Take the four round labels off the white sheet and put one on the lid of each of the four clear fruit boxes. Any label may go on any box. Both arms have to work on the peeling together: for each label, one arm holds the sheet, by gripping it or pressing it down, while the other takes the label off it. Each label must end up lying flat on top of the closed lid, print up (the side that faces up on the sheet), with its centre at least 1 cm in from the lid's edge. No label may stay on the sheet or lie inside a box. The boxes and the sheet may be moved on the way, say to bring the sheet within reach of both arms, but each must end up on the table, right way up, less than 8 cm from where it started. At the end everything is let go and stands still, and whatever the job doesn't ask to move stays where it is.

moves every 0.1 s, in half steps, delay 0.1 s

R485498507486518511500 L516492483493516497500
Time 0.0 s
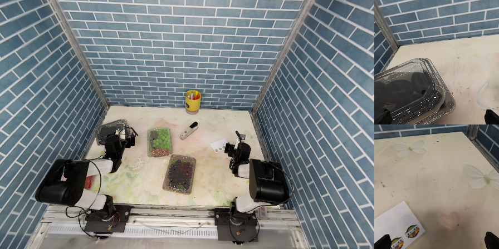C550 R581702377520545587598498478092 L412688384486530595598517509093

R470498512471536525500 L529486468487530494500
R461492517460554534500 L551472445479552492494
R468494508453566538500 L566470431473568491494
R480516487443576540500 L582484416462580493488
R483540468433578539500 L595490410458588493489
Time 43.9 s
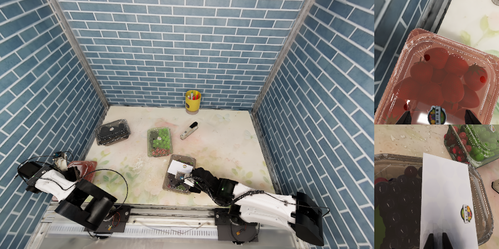C550 R503693324445564553529455584008 L364691322478585548592502539053

R507516493495500496500 L525446503504544502500
R507516493495498496500 L570448511504566495500
R507516493495498496500 L614454516505580492500
R507516493495498496500 L663480519504584488500
R507516493495500496500 L684490520503584486500
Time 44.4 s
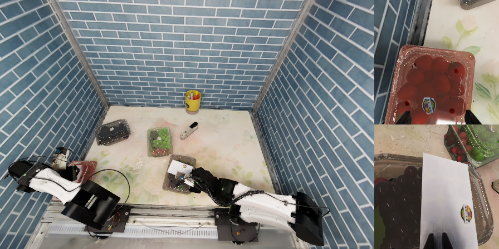C550 R503693324445564553529455584008 L374681323491583555600506507053

R507516493495500496500 L689494519505582485495
R507516493495500496500 L687502513504578483495
R507516493495498496500 L683512507500574481495
R507516493495498496500 L677512505497572480500
R507516493495498496500 L669510506496566482500
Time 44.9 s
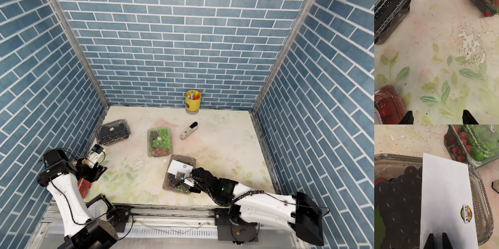C550 R503693324445564553529455584008 L407678327521581555588509453048

R507516493495498496500 L657510511492562484500
R507516493495500496500 L645508518495556489500
R507516493495500496500 L639506527497554492500
R507516493495500496500 L640506533499552494495
R507516493495498496500 L644504538501554494495
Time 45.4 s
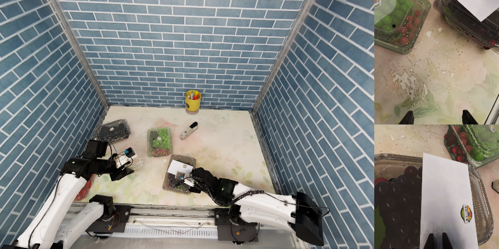C550 R503693324445564553529455584008 L443680327554580527544500410046

R507516493495498496500 L648492542507556493494
R507516493495498496500 L655480545513560490500
R507516493495500496500 L660478542511562488500
R507516493495500496500 L664476533512566485500
R507516493495498496500 L664482525509566485500
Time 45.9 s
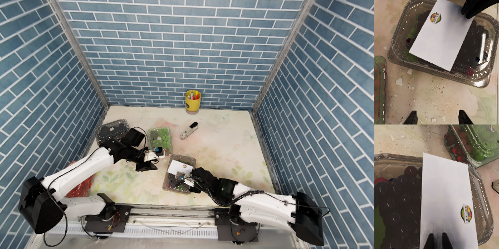C550 R503693324445564553529455584008 L470682333559581504508498400040

R507516493495498496500 L659490517508566486500
R507516493495498496500 L630506509504554488495
R507516493495500496500 L603520502501542490495
R507516493495500496500 L561534495497526492500
R507516493495498496500 L540536496499514494500
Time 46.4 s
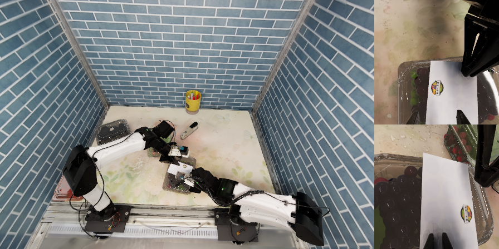C550 R503693324445564553529455584007 L497683337561578486474503404036

R507516493495498496500 L528530496499508494500
R507516493495498496500 L523530495497506495500
R507516493495498496500 L514530492493504497500
R507516493495500496500 L508530490493504500500
R507516493495500496500 L504522488493504500500
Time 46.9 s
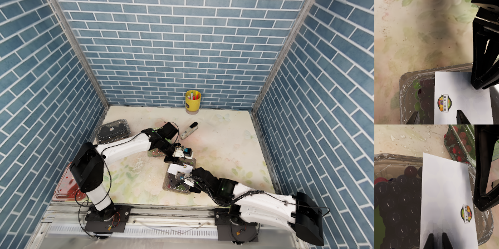C550 R503693324445564553529455584007 L501686338562577486471506405036

R507516493495498496500 L504520488493504500500
R507516493495498496500 L504520488491504501500
R507516493495498496500 L504520488491504501500
R507516493495500496500 L503518489493502500500
R507516493495500496500 L501512490
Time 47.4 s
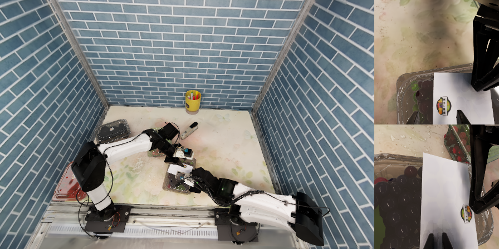C550 R503693324445564553529455584007 L501688338562577484470504405036

R507516493495498496500 L501502494
R507516493495498496500 L502496499
R507516493495498496500 L501496502
R507516493495500496500 L499496503
R507516493495500496500
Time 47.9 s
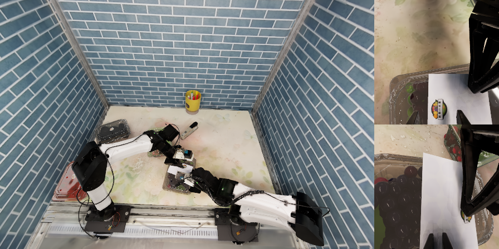C550 R503693324445564553529455584007 L501689336562576482469503405036

R507516493495498496500
R507516493495498496500
R507516493495498496500
R507516493495500496500
R507516493495500496500 L500514500498500504500
R507516493495498496500 L501528497497500507500
R507516493495498496500 L501542497494500509500
R507516493495498496500 L501554497491500512500
R507516493495500496500 L498546497493500511500
R507516493495500496500 L498534497495500508500
R507516493495498496500 L498524497497500507500
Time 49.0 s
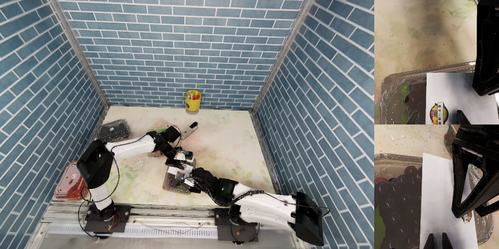C550 R503693324445564553529455584007 L502694336560577479469499405036

R507516493495498496500 L498524497497500507500
R507516493495498496500 L496524498497500507494
R507516493495498496500 L496522498497500507494
R507516493495500496500 L496522498500498507488
R507516493495500496500 L496520500500498507488
R507516493495500496500 L494516501501498506488
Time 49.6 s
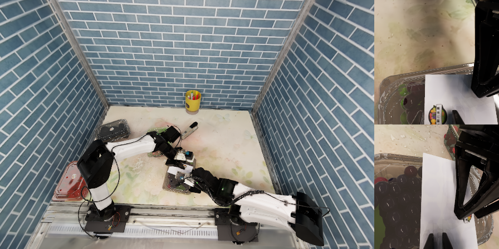C550 R503693324445564553529455584007 L502694336561577479468498405025

R507516493495498496500 L492512498500500507488
R506516494495498496500 L493500497502500503490
R506516494495498496500 L493488497506500501491
R506516494495498496500 L494470499510500496494
R506516494495498496500 L496452500514500492494
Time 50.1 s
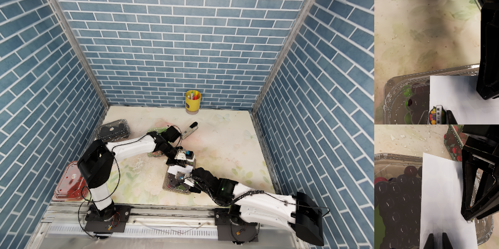C550 R504693324445564553529455584007 L503694337561577480469500405016

R506516494495500496500 L496454500512500493504
R507516493493500497500 L497456499512500493500
R507516493493500497500 L497462499508500495500
R506516494495498496500 L497468499508500495500
R506516494495498496500 L497468499507500493500
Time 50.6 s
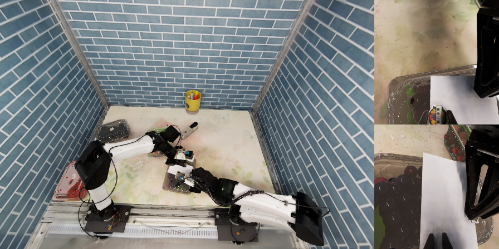C550 R504693324445564553529455584007 L503692337562577482469503405016

R506516494495498496500 L497468499506500494500
R507516493495498496500 L500472500506500494500
R507516493493500497500 L500482500
R506516494493500497500 L500494500
R506516494495498496500
